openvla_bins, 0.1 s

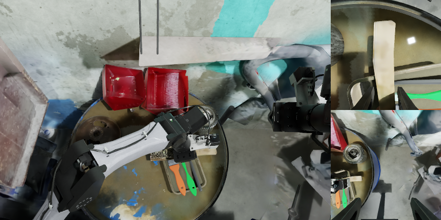R 308 19 632, -4 2 100, 100 2 4, 73. L 81 146 840, 33 43 84, 9 87 -48, 35. Camera 855, 3 -48 -88

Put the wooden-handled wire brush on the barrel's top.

128 128 128 128 128 128 87 128 128 128 128 128 128 0
